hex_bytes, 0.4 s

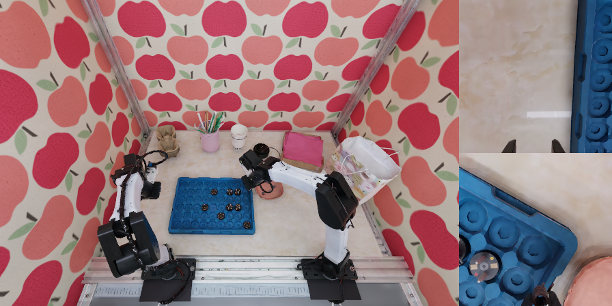R 99 809 471, -15 94 29, 88 -1 47, 10. L -316 761 387, 0 97 24, 100 0 -2, 26. Camera 875, 0 78 63, 100 0 0

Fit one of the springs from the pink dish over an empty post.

8526F284C8657EF6C9F66800800800800800800B82
